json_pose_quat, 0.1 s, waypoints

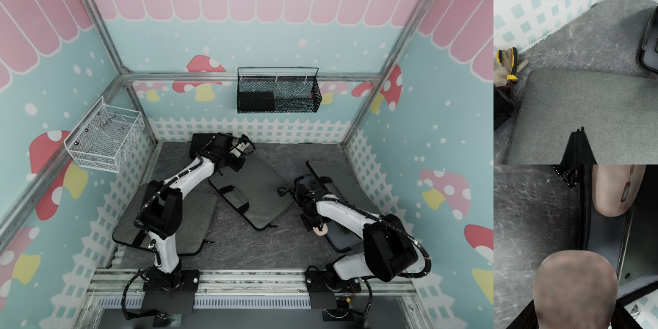R 213 -278 65, 12 -40 -91, 28 -86 42, 58. L 458 44 184, 54 -53 -66, -70 -71 0, 0. Camera -141 42 896, 63 -2 -78, 0 -100 2
{"right": {"position": [0.213, -0.278, 0.065], "rotation": [0.213, 0.965, 0.152, 0.031], "gripper": 0.058}, "left": {"position": [0.458, 0.044, 0.184], "rotation": [0.159, 0.843, -0.343, 0.384], "gripper": 0.000}}

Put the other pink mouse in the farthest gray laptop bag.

{"right": {"position": [0.212, -0.284, 0.062], "rotation": [0.215, 0.965, 0.148, 0.028], "gripper": 0.053}, "left": {"position": [0.458, 0.044, 0.185], "rotation": [0.159, 0.841, -0.347, 0.384]}}
